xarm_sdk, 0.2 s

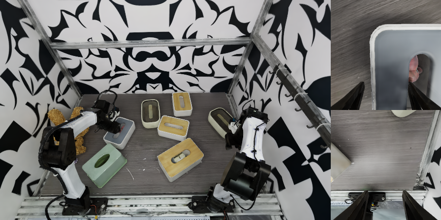R 216 -416 155, -2 2 -100, -4 -100 -1, 60. L 408 238 50, 27 -10 -96, -36 -93 0, 75. Camera -133 -87 888, 63 0 -77, -1 -100 -1
right.set_servo_cartesian([216.3, -415.9, 155.3, -179.1, 1.3, -2.1])
right.set_gripper_position(533)
left.set_servo_cartesian([408.0, 237.9, 49.8, -179.9, -16.6, -21.4])
left.set_gripper_position(671)

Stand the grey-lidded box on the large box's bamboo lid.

right.set_servo_cartesian([216.3, -415.9, 155.3, -179.0, 1.3, -2.1])
right.set_gripper_position(538)
left.set_servo_cartesian([404.7, 237.9, 46.4, -179.9, -16.1, -21.3])
left.set_gripper_position(672)
